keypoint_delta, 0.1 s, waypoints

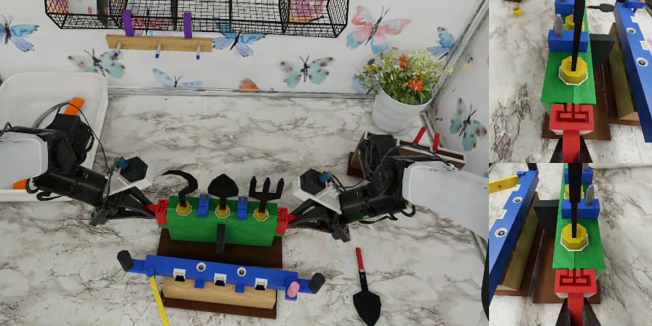R 133 606 323, -83 56 0, 2 4 100, 12. L -143 610 336, 82 56 -5, -4 -3 -100, 12. Camera 698, 5 80 60, 100 -6 0

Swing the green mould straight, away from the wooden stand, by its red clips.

R500500523501502509498499486 L497499502500503526497501503
